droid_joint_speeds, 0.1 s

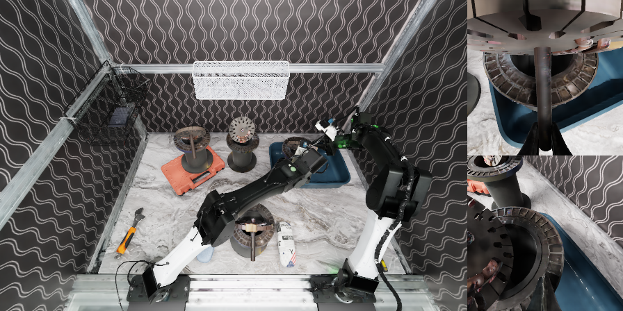R joints -13 124 110 -51 -50 -57, 513 -290 179, 43 69 -58, 84 -55 -2, 1. L joints -59 142 140 -45 -25 -29, 393 -193 166, 68 -29 -68, -36 -93 4, 14. Camera -55 57 800, 63 0 -78, 0 -100 0

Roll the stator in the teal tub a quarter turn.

[-0.01, 0.01, 0.01, -0.01, 0.00, -0.01, 0.98, 0.00, 0.00, 0.00, 0.00, 0.00, 0.00, 1.00]
